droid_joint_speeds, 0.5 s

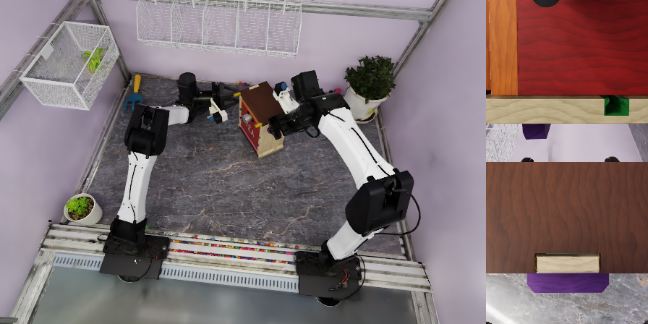R joints 24 95 92 -56 -6 -9, 378 -126 219, 42 28 -86, 55 -84 0, 88. L joints -10 144 100 42 69 93, 550 47 146, 19 -98 -1, 1 1 -100, 41. Camera -160 -30 888, 50 3 -87, 10 -100 2

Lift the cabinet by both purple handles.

[0.00, 0.00, 0.00, 0.00, 0.00, 0.00, 0.01, 0.00, -0.01, 0.00, -0.01, 0.00, 0.00, 0.55]
